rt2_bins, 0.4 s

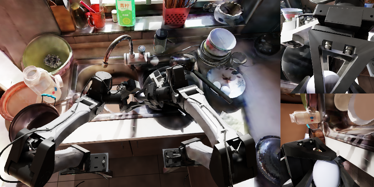R 227 -32 177, 17 86 -48, -10 -47 -88, 41. L 228 -35 176, 10 -93 -36, -99 -12 2, 62. Camera -109 -16 859, 46 -3 -89, -6 -100 0

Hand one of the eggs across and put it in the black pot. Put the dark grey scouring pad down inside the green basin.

0 126 128 128 129 130 129 161 128 128 128 127 128 129 140
